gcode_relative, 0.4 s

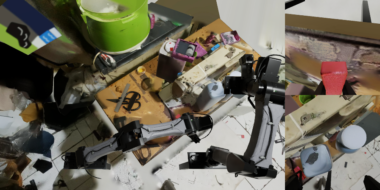R 277 -354 313, 51 0 -86, -1 -100 0, 92. L 197 -178 30, 43 -3 -90, -55 78 -29, 25. Camera -74 31 1054, 38 -1 -93, 0 -100 1

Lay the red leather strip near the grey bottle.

T2 G91 G1 X-0.8 Y0.5 Z-8.2 A0.9 B0.3 C0.0 S0.0
